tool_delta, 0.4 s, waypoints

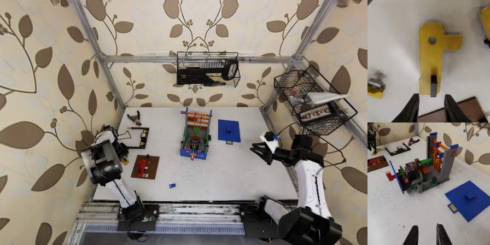R 335 648 369, -70 43 57, 64 0 77, 20. L -372 848 411, 2 100 -1, 60 -1 80, 33. Camera 889, -1 78 63, 100 1 0

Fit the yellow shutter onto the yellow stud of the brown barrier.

R500500500500500500501 L504501519500502501499
